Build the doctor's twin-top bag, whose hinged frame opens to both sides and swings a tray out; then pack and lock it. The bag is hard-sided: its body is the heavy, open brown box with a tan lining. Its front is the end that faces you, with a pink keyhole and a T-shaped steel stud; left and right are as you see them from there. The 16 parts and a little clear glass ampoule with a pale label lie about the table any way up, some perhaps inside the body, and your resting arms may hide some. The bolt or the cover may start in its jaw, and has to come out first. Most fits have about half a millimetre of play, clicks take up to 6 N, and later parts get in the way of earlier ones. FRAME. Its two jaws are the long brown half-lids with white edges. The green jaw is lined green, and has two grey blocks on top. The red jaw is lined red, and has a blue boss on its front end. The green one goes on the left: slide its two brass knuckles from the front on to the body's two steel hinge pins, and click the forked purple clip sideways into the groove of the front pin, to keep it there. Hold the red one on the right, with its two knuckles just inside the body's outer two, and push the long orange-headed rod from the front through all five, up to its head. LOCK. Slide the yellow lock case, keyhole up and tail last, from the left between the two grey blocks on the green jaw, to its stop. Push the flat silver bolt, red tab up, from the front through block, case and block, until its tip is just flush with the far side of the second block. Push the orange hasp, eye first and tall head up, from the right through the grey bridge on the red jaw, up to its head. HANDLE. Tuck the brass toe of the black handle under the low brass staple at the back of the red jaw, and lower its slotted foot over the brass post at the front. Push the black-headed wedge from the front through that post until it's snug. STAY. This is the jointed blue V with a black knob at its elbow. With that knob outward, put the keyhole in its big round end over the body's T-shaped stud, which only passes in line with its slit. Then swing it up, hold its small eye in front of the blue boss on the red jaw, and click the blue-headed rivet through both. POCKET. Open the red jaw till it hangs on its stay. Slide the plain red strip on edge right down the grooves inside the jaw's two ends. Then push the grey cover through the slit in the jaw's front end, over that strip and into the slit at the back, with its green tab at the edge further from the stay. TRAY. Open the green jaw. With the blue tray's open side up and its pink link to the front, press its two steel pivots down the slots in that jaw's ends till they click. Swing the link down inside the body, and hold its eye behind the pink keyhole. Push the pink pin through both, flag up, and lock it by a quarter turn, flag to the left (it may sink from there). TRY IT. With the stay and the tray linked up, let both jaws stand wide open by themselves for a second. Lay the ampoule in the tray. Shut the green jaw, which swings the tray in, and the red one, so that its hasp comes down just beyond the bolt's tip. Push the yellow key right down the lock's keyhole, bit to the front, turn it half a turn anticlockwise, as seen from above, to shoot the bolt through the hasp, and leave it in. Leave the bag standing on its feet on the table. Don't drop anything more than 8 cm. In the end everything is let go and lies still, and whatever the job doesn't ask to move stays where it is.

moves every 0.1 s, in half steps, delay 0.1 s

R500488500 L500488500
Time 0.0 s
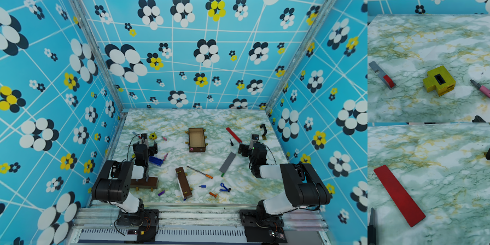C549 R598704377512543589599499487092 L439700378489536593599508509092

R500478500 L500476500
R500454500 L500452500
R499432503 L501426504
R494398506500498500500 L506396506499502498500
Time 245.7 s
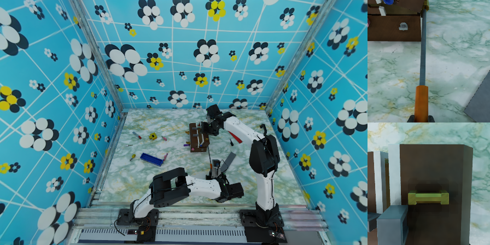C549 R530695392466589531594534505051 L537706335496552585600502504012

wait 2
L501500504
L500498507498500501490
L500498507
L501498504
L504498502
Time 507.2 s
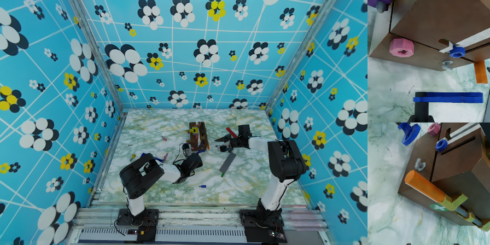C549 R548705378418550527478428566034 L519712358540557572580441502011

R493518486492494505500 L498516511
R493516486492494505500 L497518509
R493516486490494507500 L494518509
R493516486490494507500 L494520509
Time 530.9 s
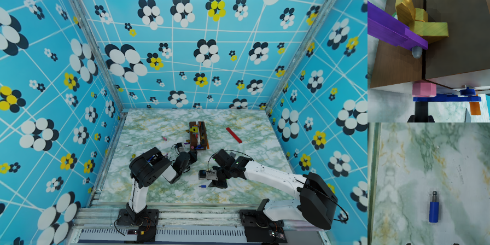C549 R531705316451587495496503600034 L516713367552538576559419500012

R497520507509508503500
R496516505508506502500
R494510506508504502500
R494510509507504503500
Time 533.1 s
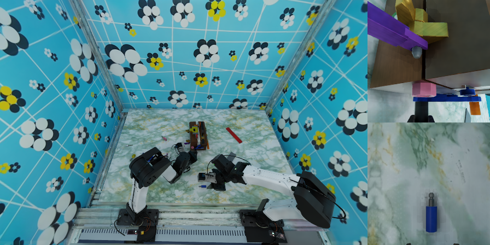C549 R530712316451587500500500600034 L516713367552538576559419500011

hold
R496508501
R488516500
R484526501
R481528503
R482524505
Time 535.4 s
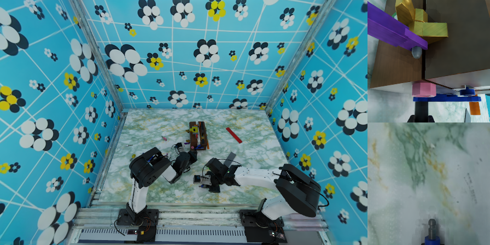C549 R525720316450587500500499600011 L516713367552538576559419500012

R502502499500500500489
R502502499500500500489
hold
hold
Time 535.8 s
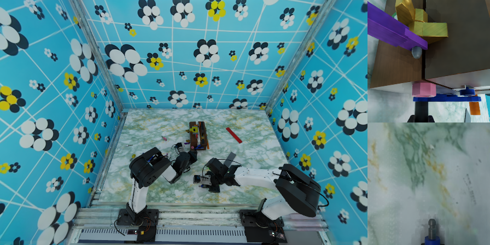C549 R525720316450586501500499600011 L516713367552538576559419500012

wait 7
R503490498
R503478498
R508458497499504498490
R512438500498506501490
R539424498495526511490
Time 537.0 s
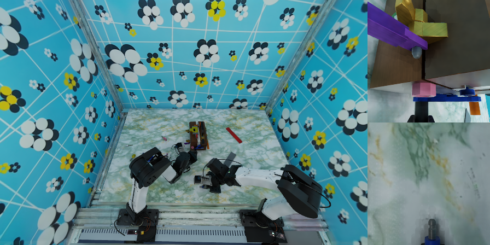C549 R526719315451587500500500600011 L516713367552538576559419500012

R567420497489544519490
R584434500479564526490
R584452500467572529490
R561462513461574535490
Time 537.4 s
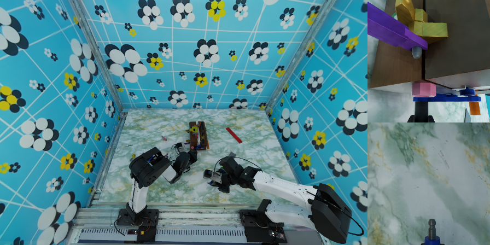C549 R537708316444582511523503597011 L516713367552538576559419500012

R546464523459574539490
R525462538459572546490
R513460549459570551490
R492460565461570557490
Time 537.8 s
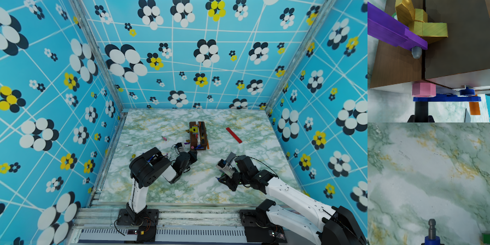C549 R546705321438575521558527577011 L516713367552538576559419500012

R476454580465568559490
R455454599465566564490
R444454616467566567490
R425454633471564569490
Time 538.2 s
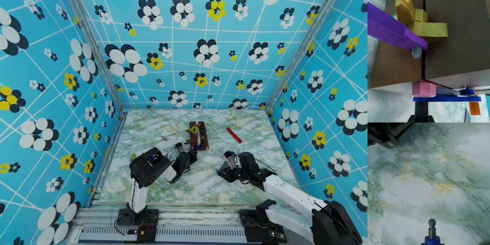C549 R544704331431566529571555543011 L516713367552538576559419500012

R413448648475564571490
R409442641487552564490
R410426636498544556490
R423420615511532546490
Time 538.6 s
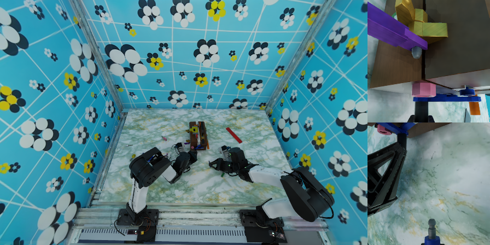C549 R534709346427558536564577506011 L516713367552538576559419500012

R437432594513524534490
R453448567514516525490
R462458551513510516490
R470462541515506512490
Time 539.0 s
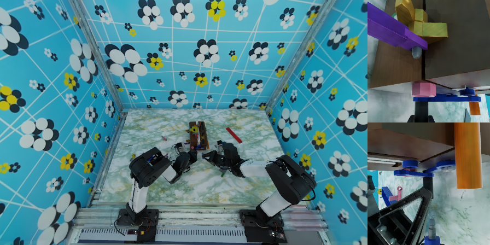C549 R526706356424549544554584499011 L516713367552538576559419500012

R473462539515504509490
R481464534514504507490
R484464530514502507490
R486464526514502507490
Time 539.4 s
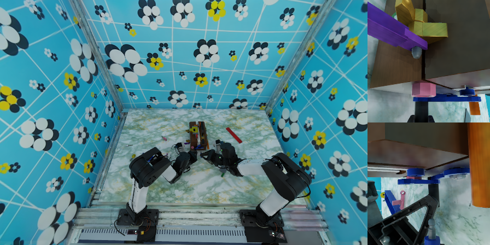C549 R523706358424547545552585498011 L516713367552538576559419500012

R486464526514502507490
R488466525513502506490
R488466525513502506490
R489466524513500506490
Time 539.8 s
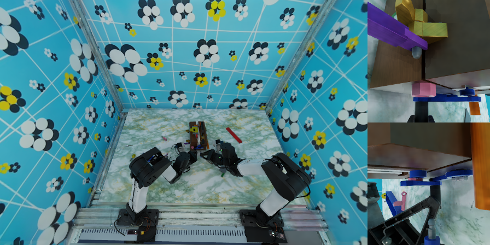C549 R523705358424547546552586498011 L516713367552538576559419500012

R489466524513500506490
R489466524513500506490
R489466524513502506490
R489468524513502506490
R489466524513500506490
R488466522513500506490
R489468524513500506490
R489468524513502506490
R489468524513500506490
R489466524513500506490
R489468524513500506490
R489468524513502506490
R489468524513502506490
R489468524513502506490
R489468524513500506490
R488468522513500506490
R490470521512500504490
R492476517509500503490
R492476517509500503490
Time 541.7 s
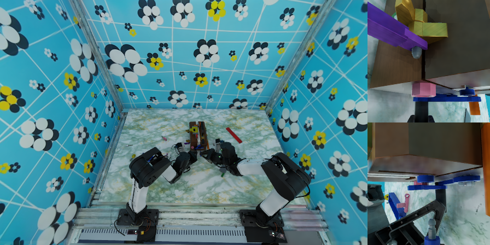C549 R523704359424545546551586500011 L516713367552538576559419500012

R493478514509500503490
R493478514509500503490
R489480519509500503490
R487482523508500502490
R483482528507500503490
R486480530508500504490
R492482532507500503490
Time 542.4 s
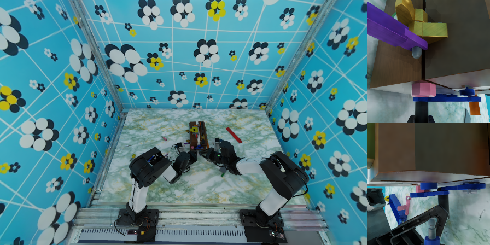C549 R522704361424545546550586500011 L516713367552538576559419500012

R496484524507502503490
R497482521507502503490
R498482516507500503490
R498482516507500503490
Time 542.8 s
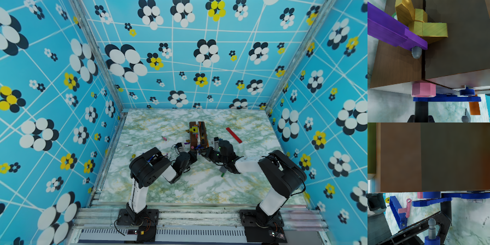C549 R521704362424544547550586500011 L516713367552538576559419500012

R497482517507500503490
R497482517507500503490
R498482516507500503490
R498482516507500503490
R498482516507500503490
R498482516507500503490
R498482516507500503490
R497486514506500501490
R498490508
R498496504
hold
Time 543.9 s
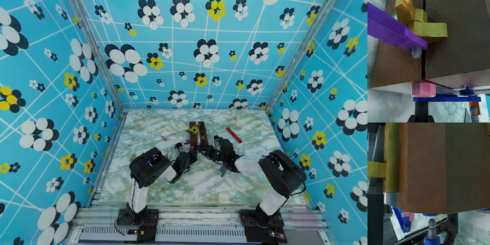C549 R520702364423543548549587501011 L516713367552538576559419500012

hold
R499500503
R498500504
R498500504
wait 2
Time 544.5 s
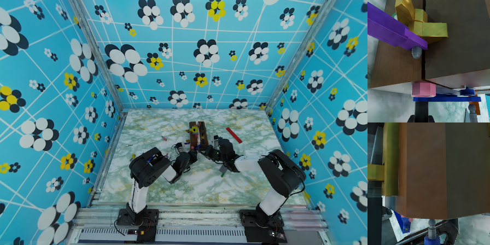C549 R520702364423543548550587502011 L516713367552538576559419500012

hold
hold
hold
hold
hold
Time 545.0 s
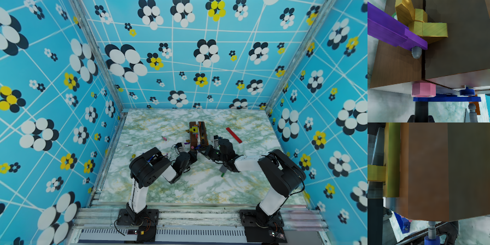C549 R520702365423543548550587502011 L516713367552538576559419500012

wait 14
R499500503498498501490
R499498506
R500498507
R499502506
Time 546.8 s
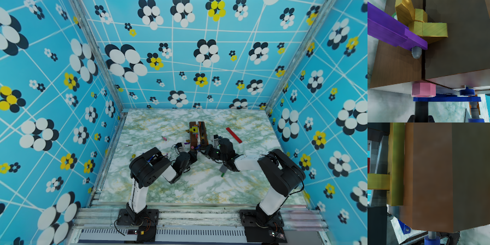C549 R520702365423542547549587502011 L516713367552538576559419500012

hold
hold
hold
hold
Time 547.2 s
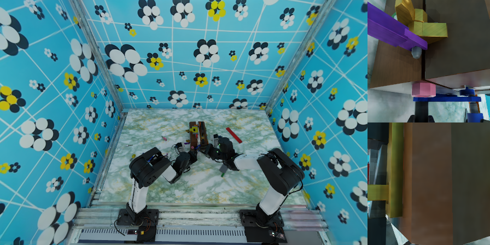C549 R520702366423542547549587502011 L516713367552538576559419500012

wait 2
R503502498
R504504499
R506504498
R507506500
